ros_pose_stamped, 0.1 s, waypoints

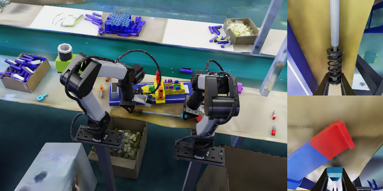R 173 -144 18, -1 27 -96, -100 -5 0, 26. L 162 112 20, -2 -11 -99, -100 -4 3, 23. Camera -579 -89 970, 66 12 -74, 19 -98 0
right_pose: {position: {x: 0.1727, y: -0.1444, z: 0.0180}, orientation: {x: -0.717, y: 0.684, z: 0.097, w: 0.093}}
right_gripper: {position: 0.0260}
left_pose: {position: {x: 0.1617, y: 0.1115, z: 0.0199}, orientation: {x: 0.721, y: -0.690, z: 0.031, w: 0.048}}
left_gripper: {position: 0.0228}

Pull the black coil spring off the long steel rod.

right_pose: {position: {x: 0.1734, y: -0.1440, z: 0.0182}, orientation: {x: -0.720, y: 0.681, z: 0.096, w: 0.095}}
right_gripper: {position: 0.0000}
left_pose: {position: {x: 0.1619, y: 0.1159, z: 0.0218}, orientation: {x: 0.722, y: -0.690, z: 0.025, w: 0.038}}
left_gripper: {position: 0.0000}
